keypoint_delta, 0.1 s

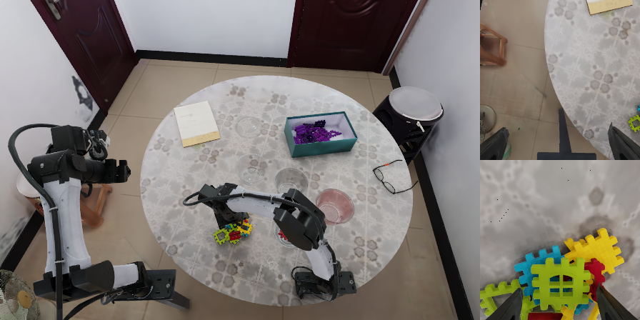R -39 940 360, 8 99 14, 93 -12 35, 68. L -397 661 401, 1 88 47, 100 -3 4, 92. Camera 980, -1 83 56, 100 2 0

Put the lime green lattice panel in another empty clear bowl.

R503502504493500493501502497 L500500500500499500500499500
